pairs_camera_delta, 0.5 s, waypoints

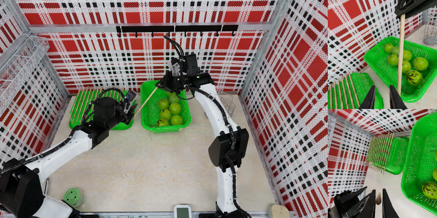R -22 -107 835, -76 1 65, 62 28 73, 8. L -137 -22 834, 45 -44 78, 78 62 -10, 20. Camera 903, -1 -64 -77

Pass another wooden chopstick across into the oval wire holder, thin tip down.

R: position x=+200 y=-40 z=-62 rotation rx=+20.9 ry=+22.8 rz=-4.9 grip=-8 | L: position x=-69 y=-25 z=+106 rotation rx=-28.5 ry=-14.3 rz=-25.1
